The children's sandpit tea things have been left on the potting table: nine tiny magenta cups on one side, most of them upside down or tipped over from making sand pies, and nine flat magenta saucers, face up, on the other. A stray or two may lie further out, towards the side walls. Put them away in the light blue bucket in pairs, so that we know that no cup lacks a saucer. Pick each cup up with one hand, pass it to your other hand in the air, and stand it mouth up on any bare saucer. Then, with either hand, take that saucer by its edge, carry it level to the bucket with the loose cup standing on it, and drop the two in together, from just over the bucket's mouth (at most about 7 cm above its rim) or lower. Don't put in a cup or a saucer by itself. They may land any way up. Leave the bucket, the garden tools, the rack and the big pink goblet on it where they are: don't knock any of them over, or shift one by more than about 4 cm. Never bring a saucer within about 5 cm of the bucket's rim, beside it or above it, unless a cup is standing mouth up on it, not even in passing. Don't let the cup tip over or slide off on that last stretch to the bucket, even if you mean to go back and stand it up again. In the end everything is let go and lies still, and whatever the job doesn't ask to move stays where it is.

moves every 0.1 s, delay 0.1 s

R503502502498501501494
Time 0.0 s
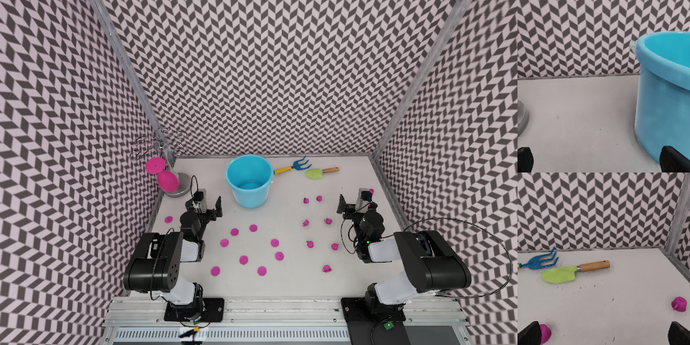C550 R594688373508514599600501491093 L444687375510514599599499490093

R506504504496502501494
R514507510492506503487
R522508516489509505487
R530509520485511507487
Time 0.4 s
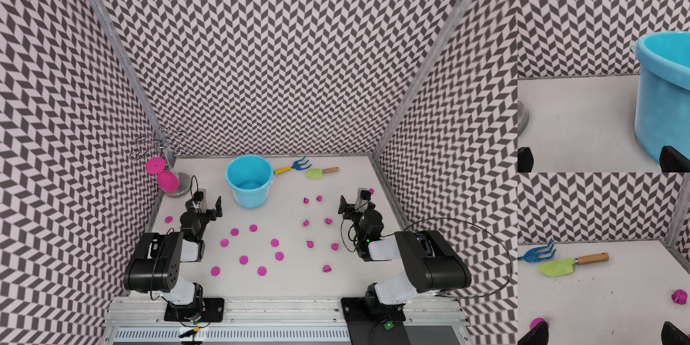C550 R596691376511521597599502489077 L444687375510514599599499490093

R533514519482513507487
R534518517480514508487
R533522514479514508487
R535527513477515508487
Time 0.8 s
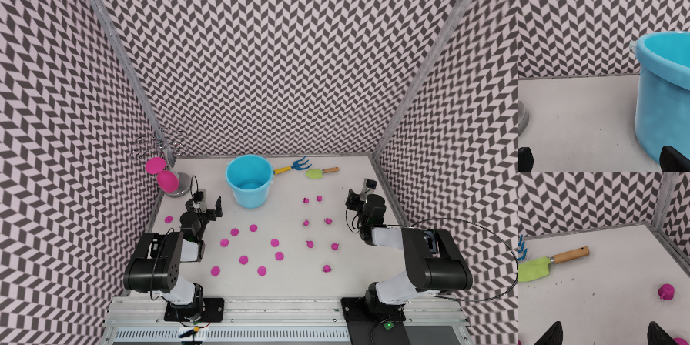C550 R606692384520536591597506477058 L444687375510514599599499490093

R535532512475515508487
R535532511475515508492
R535530510475515507500
R534529509476515507500
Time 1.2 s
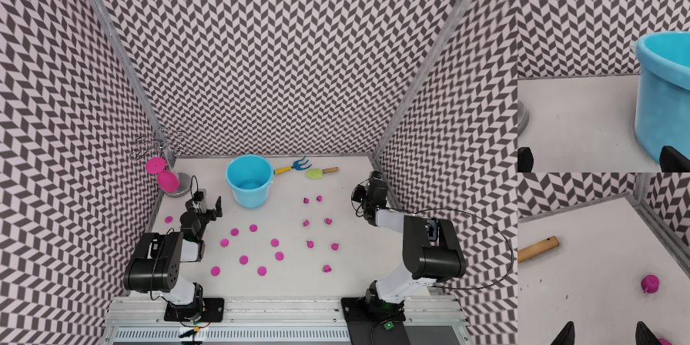C550 R616698390527556578593507463046 L444687375510514599599499490093

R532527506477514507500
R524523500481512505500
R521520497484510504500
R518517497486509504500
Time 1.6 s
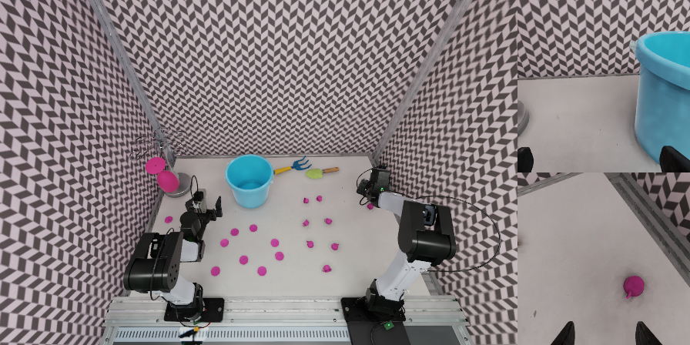C550 R623704394530571564588505453046 L444687375510514599599499490093

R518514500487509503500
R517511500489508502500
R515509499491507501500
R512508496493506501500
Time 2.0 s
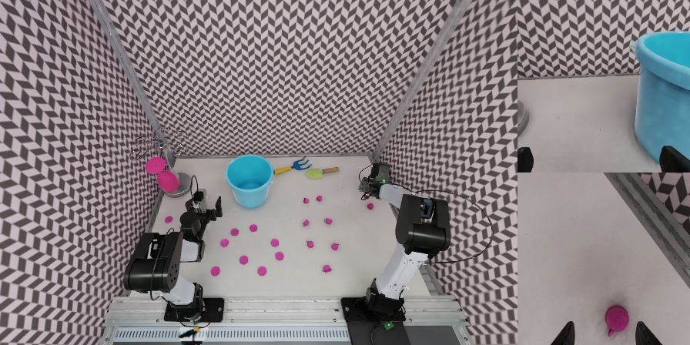C550 R626707396531577555585503448046 L444687375510514599599499490093

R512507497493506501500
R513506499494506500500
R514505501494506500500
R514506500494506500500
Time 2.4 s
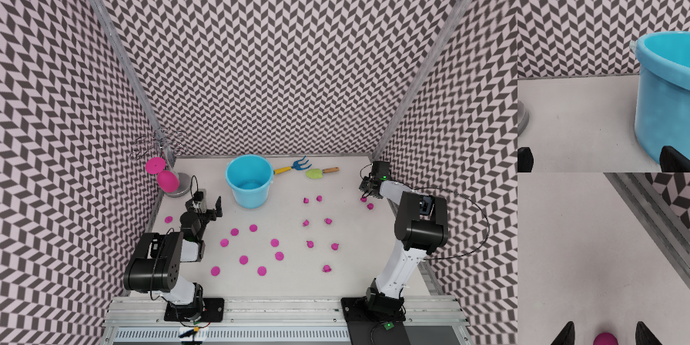C550 R628708397531580551584502445046 L444687375510514599599499490093

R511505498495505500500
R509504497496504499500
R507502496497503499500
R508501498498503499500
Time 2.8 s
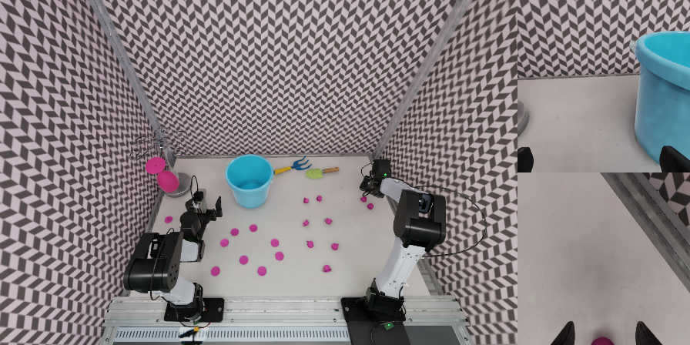C550 R629709397531582548583501444046 L444687375510514599599499490093

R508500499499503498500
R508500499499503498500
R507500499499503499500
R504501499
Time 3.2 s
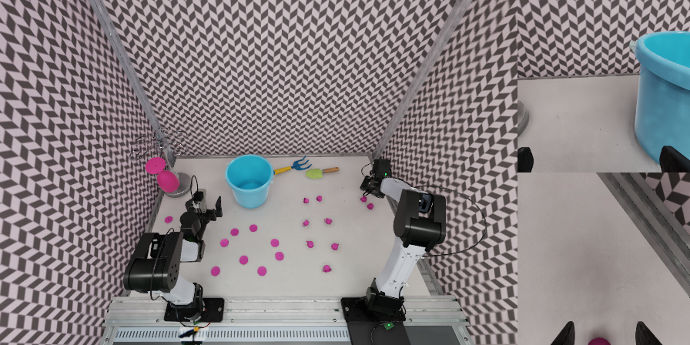C550 R630709397533582547582500442046 L444687375510514599599499490093

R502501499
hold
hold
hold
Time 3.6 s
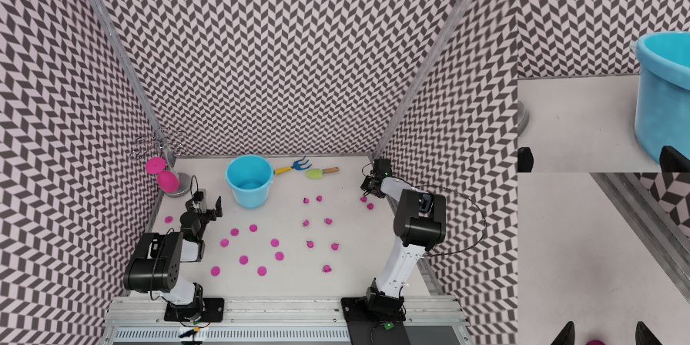C550 R631709396533582546581500441046 L444687375510514599599499490093

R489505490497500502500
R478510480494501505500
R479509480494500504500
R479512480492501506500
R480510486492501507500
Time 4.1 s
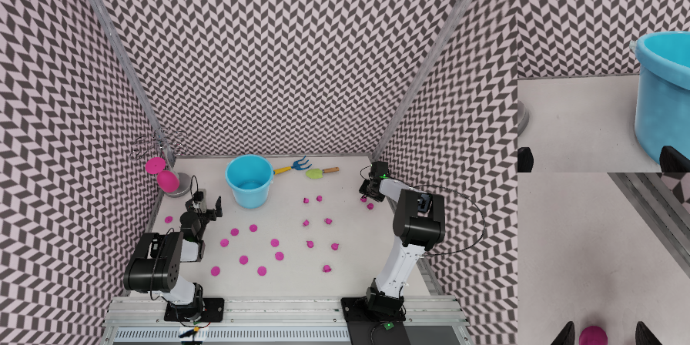C550 R628714392531587539580499440046 L444687375510514599599499490093

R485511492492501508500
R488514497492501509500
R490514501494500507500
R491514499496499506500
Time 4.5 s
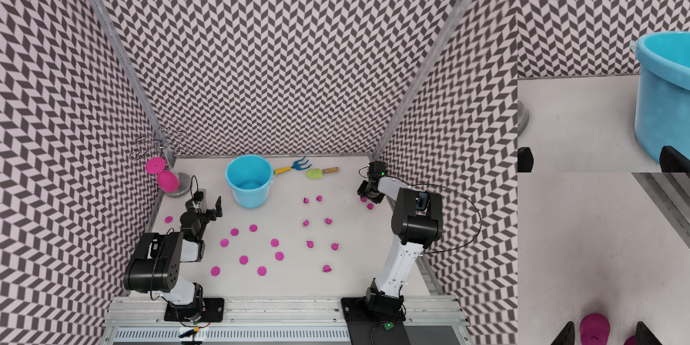C550 R627717391528590532578499437046 L444687375510514599599499490093

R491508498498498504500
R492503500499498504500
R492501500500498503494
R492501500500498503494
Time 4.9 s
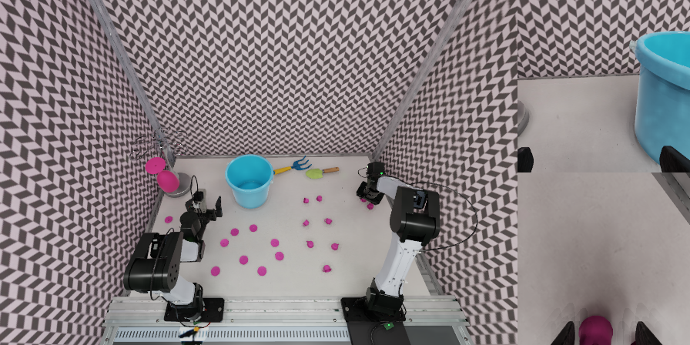C550 R626719390527591530578498437043 L444687375510514599599499490093

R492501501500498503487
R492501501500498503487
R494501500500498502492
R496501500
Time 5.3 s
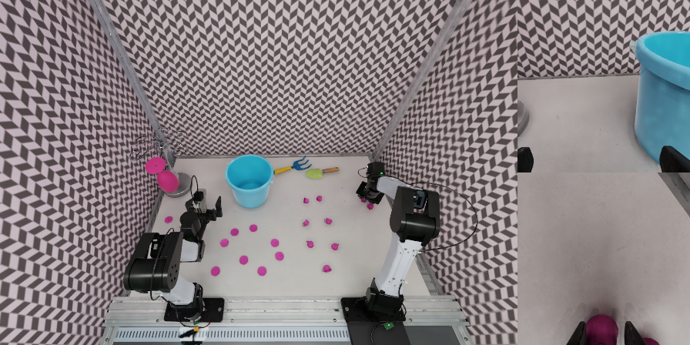C550 R625719390525592531578500438028 L444687375510514599599499490093

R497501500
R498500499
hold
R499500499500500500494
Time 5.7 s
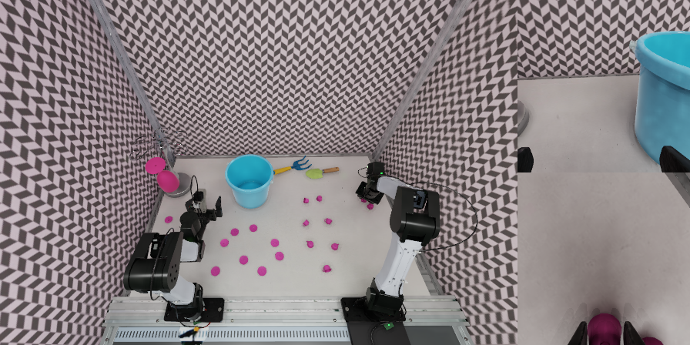C550 R625719390524592531578500438028 L444687375510514599599499490093

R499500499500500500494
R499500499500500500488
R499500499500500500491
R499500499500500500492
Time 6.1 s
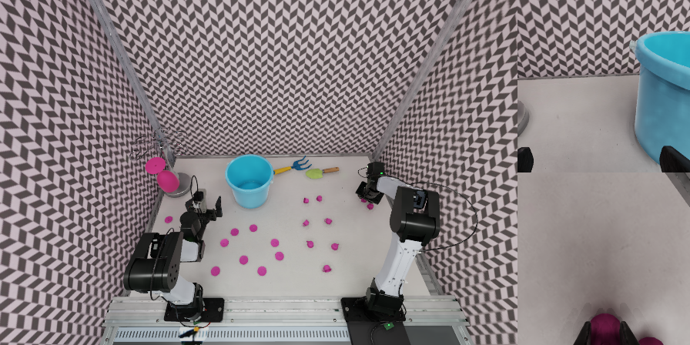C550 R625719390524592531578500438022 L444687375510514599599499490093

R499500499500500500494
R500500499500500500494
R500494502500500500504
R501487506
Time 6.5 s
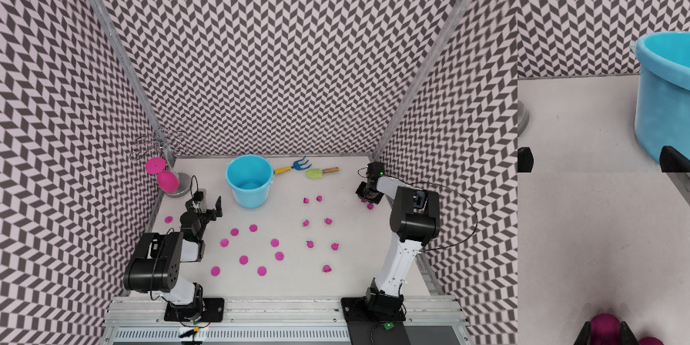C550 R625719390524592531578500438022 L444687375510514599599499490093

R502480509
R503474513
R503477512
R502483508
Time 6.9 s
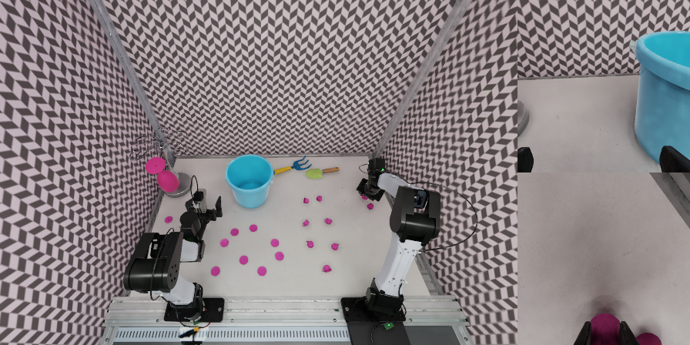C550 R625713393524592532579501438022 L444687375510514599599499490093

R501492503
R501495503
R501496504
R502495505
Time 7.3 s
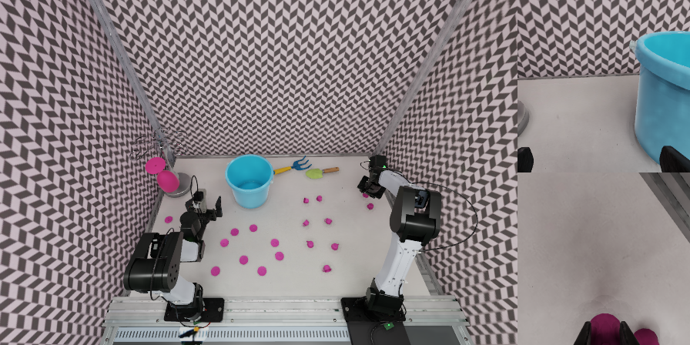C550 R625712393524592530579500438022 L444687375510514599599499490093

R502495506
R502495506
R502497505
R501501502
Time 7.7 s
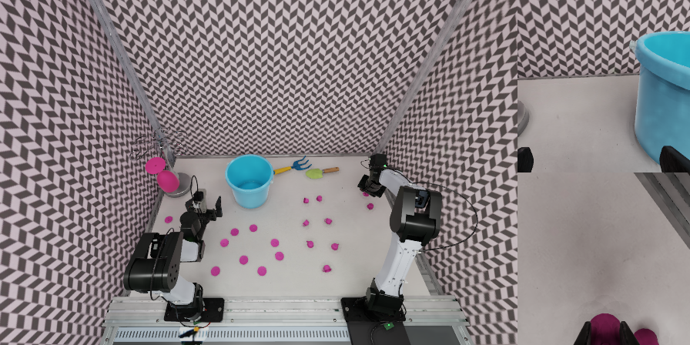C550 R625710394524592532579501438022 L444687375510514599599499490093

R501503499
R500503499
hold
hold
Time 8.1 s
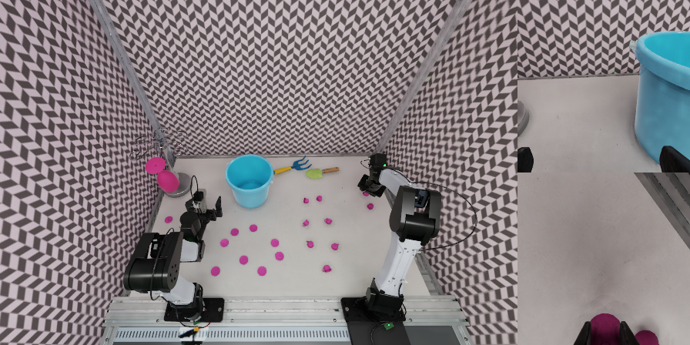C550 R625711394524592531579500438022 L444687375510514599599499490093

hold
R497499498500499502500 L504500499499501498494
R493498497501498504500 L508500497498502496494
R482495491502496509500 L519500493494504490487
R472492485503494514500 L530500489491506485487
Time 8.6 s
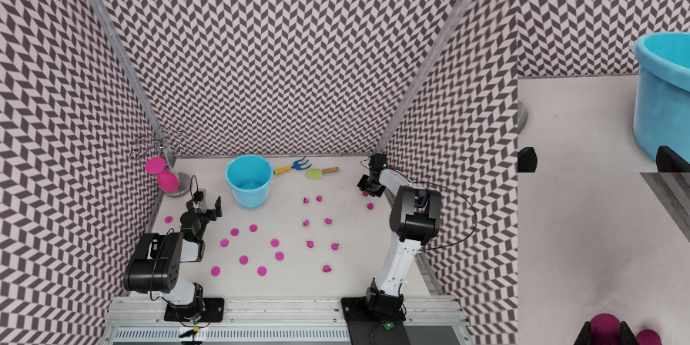C550 R624712394520593531579503439022 L445686374512514598599496488083

R463487480504493518500 L536502487489507482487
R458476482507492520500 L535508486486507481487
R465474488508493517500 L524513489486504485487
R462476487508493518500 L523512489485504484487
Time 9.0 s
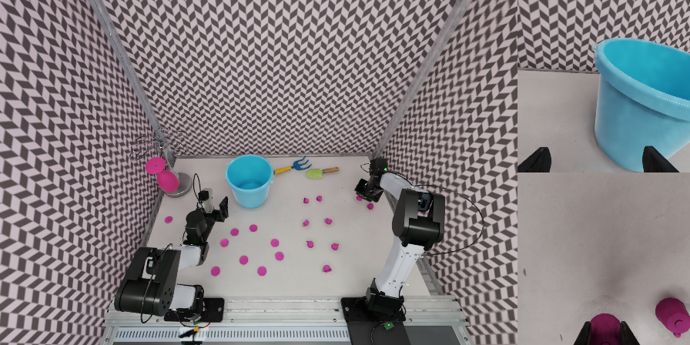C550 R614710388503594533581517444022 L457684370525518595595478479062

R458480484507492520500 L527509489486504483491
R463483485506493517500 L524506491488504485495
R461479486507492518500 L526503492489504485500
R459477486509492520500 L527501492489504483500
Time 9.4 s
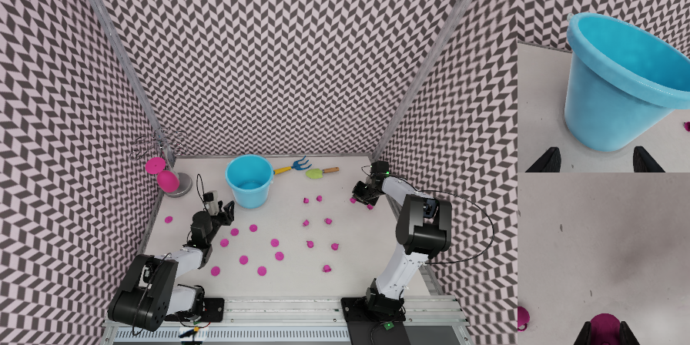C550 R604708383485592535580532449022 L465687367532525591590462479053

R464479487508493517500 L526498493491504486500
R461478487508493519500 L527497493491504484500
R458477487509492520500 L529496492490505483500
R464479488508493518500 L525496493491504485500
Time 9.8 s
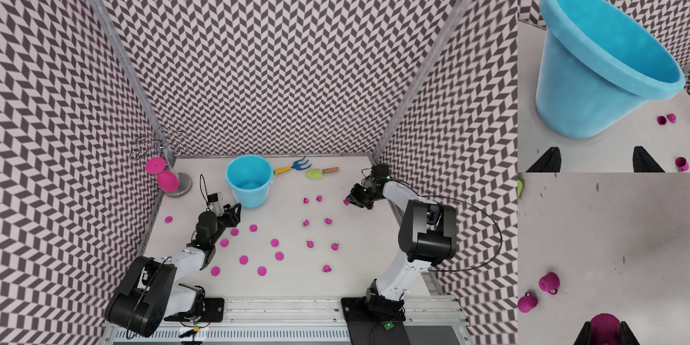C550 R594705378467587537575548455022 L474688363542528586582447478053

R461478486509492519500 L527495493491505484500
R459476486510492521500 L530494492490505483500
R464478487509492518500 L528494493492505485500
R461476487509492519500 L530496492491506484500
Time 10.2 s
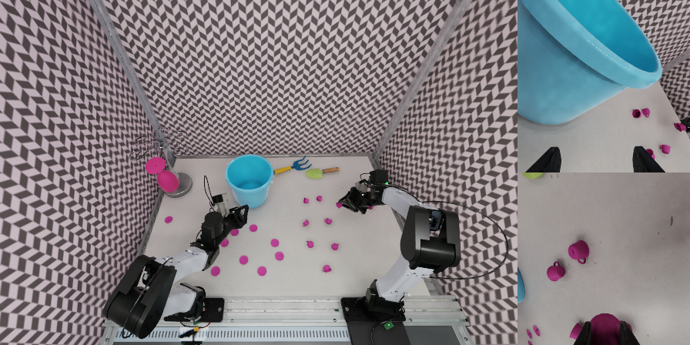C550 R583703372450578537568562461022 L482687360550529582572434479053

R459475487510492521500 L531498491489506483500
R464478486509493518500 L528497493491506485500
R462476485509492520500 L531493493492506483500
R461473486510492521500 L533491493492506481500
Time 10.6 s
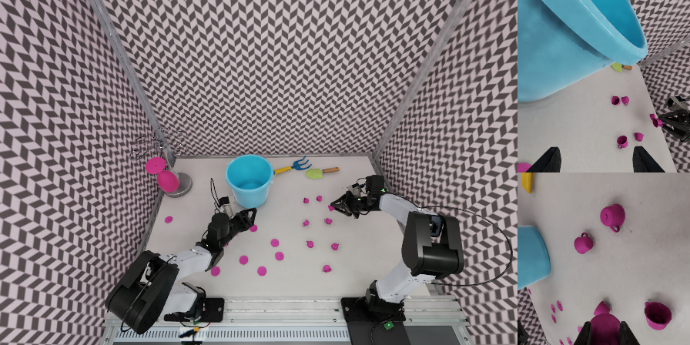C550 R573700368436568536559574467022 L490688357558530576561423484053

R466475487509492519500 L530491494494506484500
R463474485509492520500 L531489494493506483500
R461473485510492522500 L533487494493506481500
R466475485510492519500 L530488494494505483500
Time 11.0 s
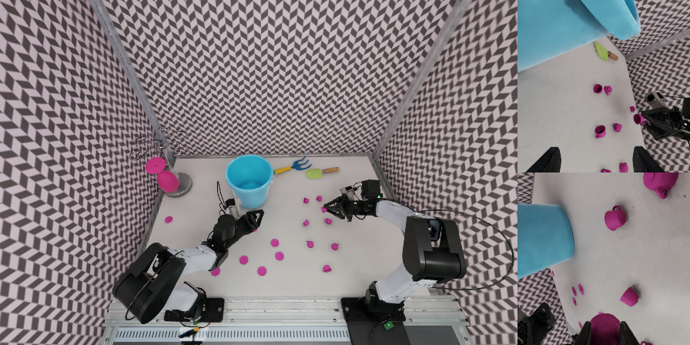C550 R564698364425556534548583471022 L498688354566528570550414488053

R465473485510492520500 L531489493493506482500
R463470486512492522500 L533487492493506481500
R468472486511493519500 L529488494494505483500
R466470486511492520500 L531487493494506482500
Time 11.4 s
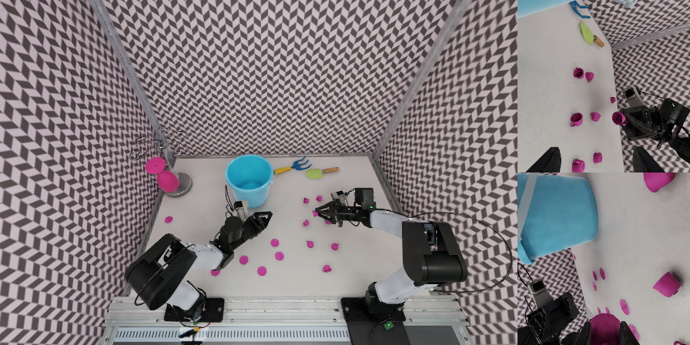C550 R552696358413539530533591476022 L508689350574523563534406494053

R469467489512493520500 L530486494494505482500
R469469487512492520500 L530487493494506483500
R474473488511493518500 L528487493494506483500
R479476491510494515500 L524487494495505484500
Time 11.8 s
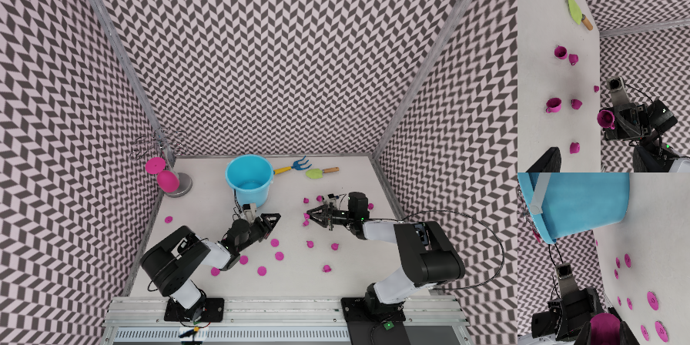C550 R543692355406522527518597482022 L516688348580517558520402501053

R483478491510495513500 L522488495496504486500
R486478491510496511500 L519489495497504488500
R489481491509497509500 L516489497498503490500
R493484492508497507500 L512491498499503492500
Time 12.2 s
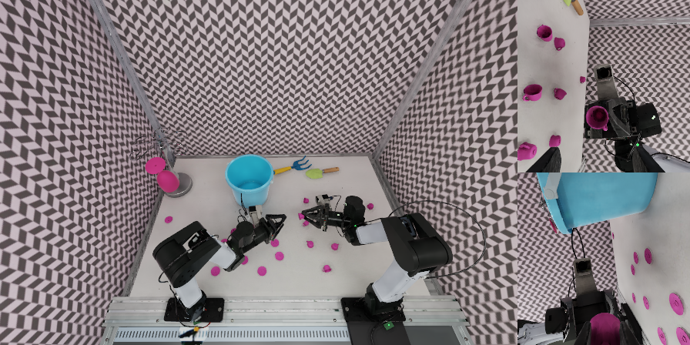C550 R538689353404512524508599485022 L521687346583511555510401505053

R494486492507498506500 L512492498499503493500
R495489492506498505500 L512494497498503493500
R494491490505497504500 L514495496498503493500
R495491491505498504500 L513495496498503494500
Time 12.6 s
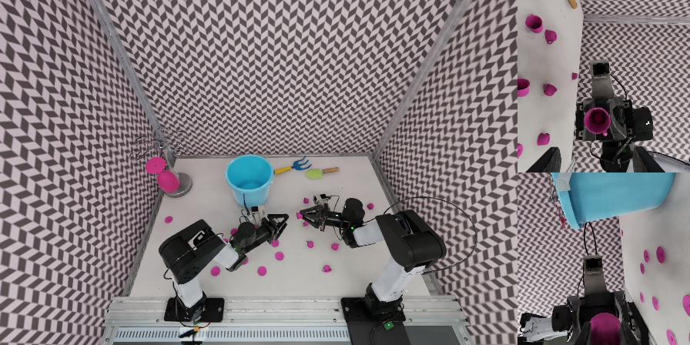C550 R536687353403507523504599487022 L524686346584508553504400508053

R496492492505498503500 L510495498499502495500
R498494493505499502500 L506495500500501497500
R500495494505499502500 L505496500
R500496494504499501500 L504498500
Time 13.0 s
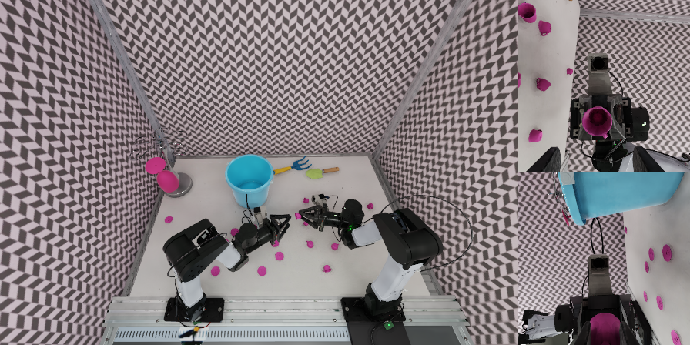C550 R535686352403505522502599488022 L525685345585506552501400509053

R500497494504499501500 L504498500
R500496494504499501500 L504498500
R500496495504499501500 L503498500
R500496496
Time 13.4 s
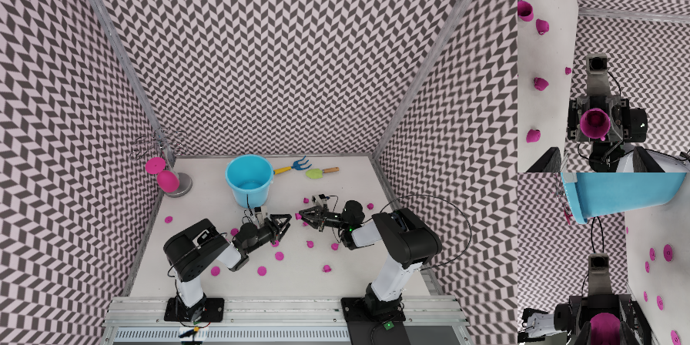C550 R535686351403504522502600490022 L526685345585505552501400508053

R500497497
R500499498
hold
hold
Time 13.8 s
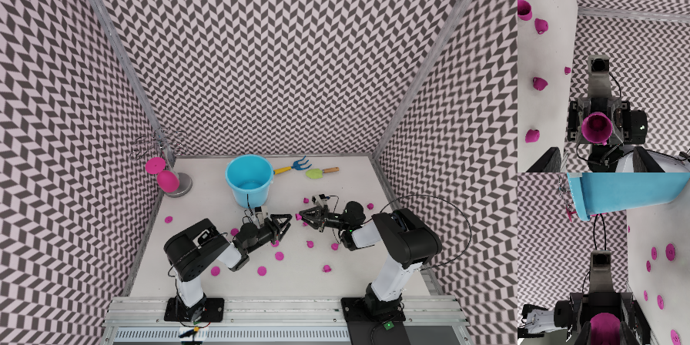C550 R535685351402503522501600492022 L526685345586505552501400508053

hold
hold
L504500503
L507500505
L510501506
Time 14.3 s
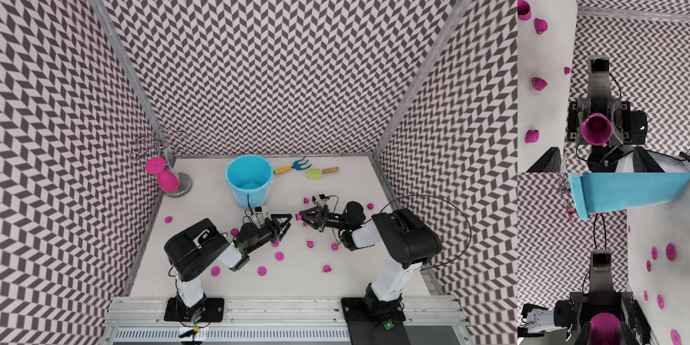C550 R535685351402503522501600492022 L527684346586504551500400508053

L509502506
L507504505499500500500
L506505505
L506506505
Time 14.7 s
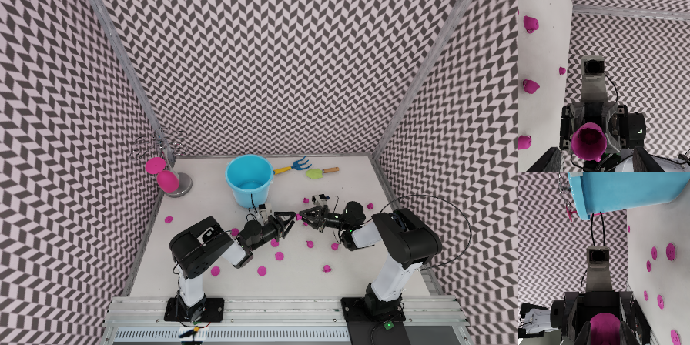C550 R535685351402503522501600492022 L530684348586503551499400507053

L506503504
L504502503
L503503503
L501504502
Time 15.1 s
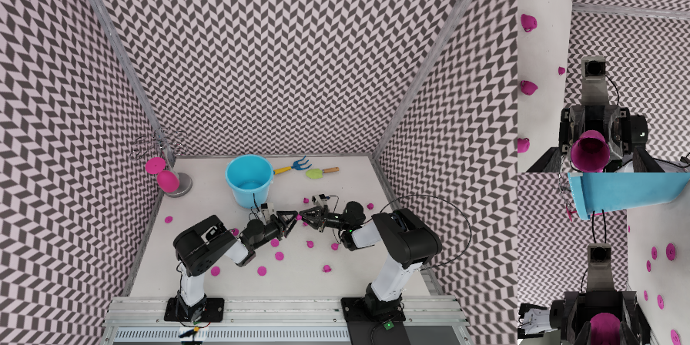C550 R535685351402503522501600492022 L532684348586502550498400507053

L500504502
L499505502498499502494
L499505502498499502494
L499505502498499502487
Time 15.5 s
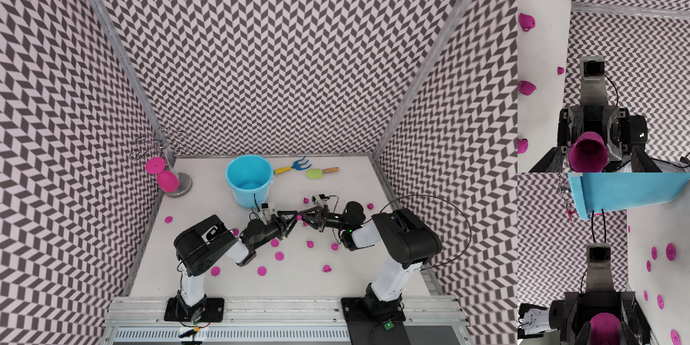C550 R535685351402503522501600492022 L533684348586502550498400507049

L499504502499499501487
L499503501499499501489
L499501501500499500495
hold
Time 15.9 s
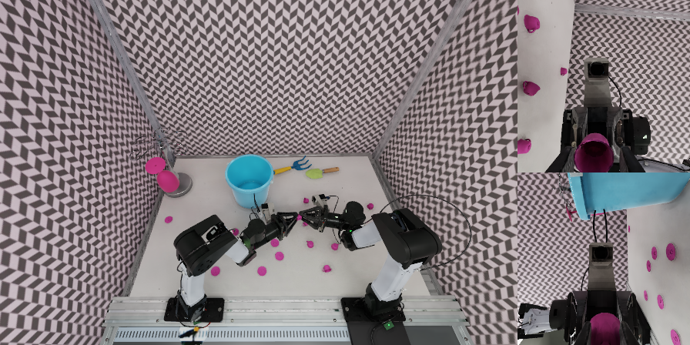C550 R535685351402503522501600492022 L532685349586504551500400508032

hold
hold
hold
L500501500500500500494
L500500500500500500494
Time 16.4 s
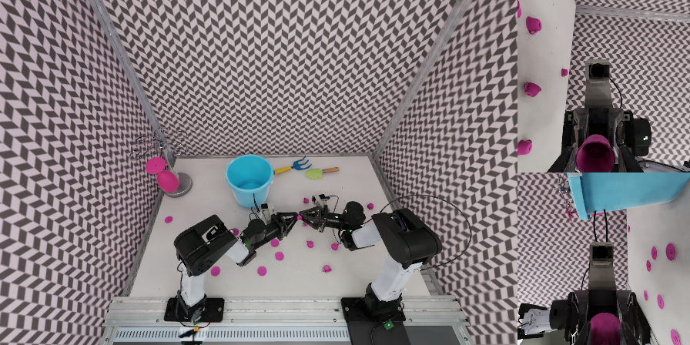C550 R535685351402503522501600492022 L532685349586504551500400508030

L500499500500500500489
L500499500500500500491
L500499500500500500493
L500499500500500500494
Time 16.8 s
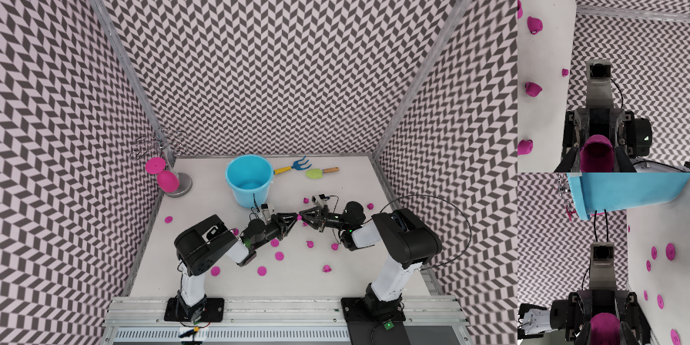C550 R535685351402503522501600492022 L532685349586504551500400509025

L500499500500500500494
L500499500500500500504
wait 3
R500499500500500500515
R500499500500500500515
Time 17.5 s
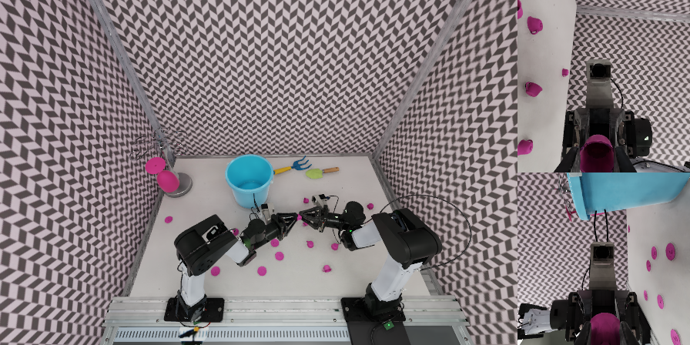C550 R535685351402503522501600492025 L532685349586504551500400509025

R500500500500500500510
L500498500
L500498500
L500497500
R503500500 L498497500
R506500499 L497498500
R512500498 L494498501
R517500496 L491498501
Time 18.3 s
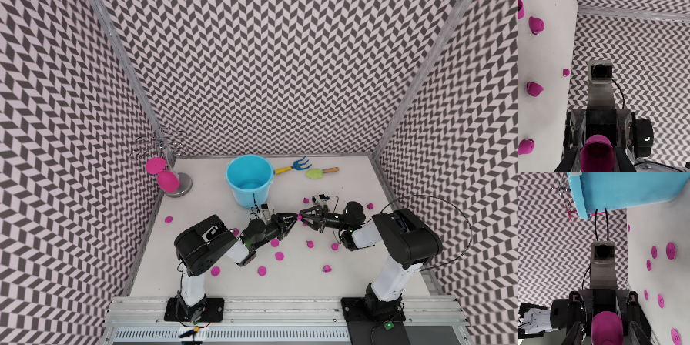C550 R535685350402503521501600491035 L532686349586505551500400509025

R521501498502500497500 L484500499501501503500
R521503498505498494500 L476503498500501507500
R517507499509495488500 L469509496500502514500
R514513500512493483500 L468514494500503521500
